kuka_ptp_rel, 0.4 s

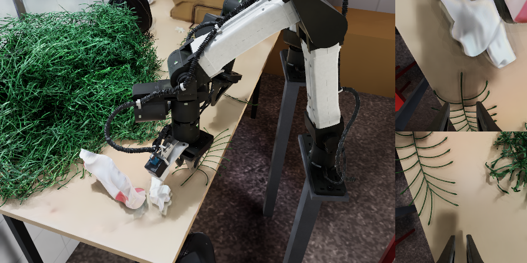R joints 47 102 68 -31 -2 -7, 274 78 69, 25 34 -91, 82 -57 1, 14. L joints 12 105 72 -57 0 -46, 319 299 48, 0 0 -100, 85 -53 0, 32. Camera 258 886 646, 5 -76 -65, -100 -6 0

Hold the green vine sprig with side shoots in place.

R: PTP_REL {A1 0.16, A2 0.12, A3 0.13, A4 -0.30, A5 0.26, A6 0.29}
R: GRIP(12.6)
L: PTP_REL {A1 0.01, A2 -0.06, A3 0.08, A4 -0.16, A5 0.00, A6 0.02}
L: GRIP(32.1)
